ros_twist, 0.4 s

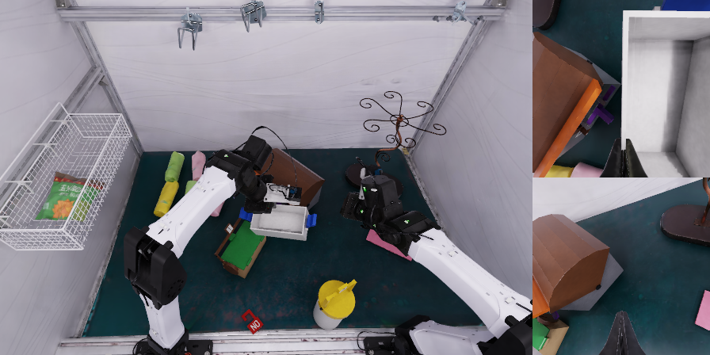R 344 -183 215, 77 15 -62, -6 -95 -31, 0. L 329 39 218, 17 -44 -88, -94 20 -28, 3. Camera -133 63 875, 65 -1 -76, -2 -100 0

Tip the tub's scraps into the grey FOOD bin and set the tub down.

right_twist: {linear: {x: 0.020, y: -0.047, z: 0.046}, angular: {x: 0.04, y: -0.10, z: -0.12}}
right_gripper: {position: 0.000}
left_twist: {linear: {x: -0.047, y: -0.080, z: -0.101}, angular: {x: 0.16, y: 0.25, z: 0.29}}
left_gripper: {position: 0.000}
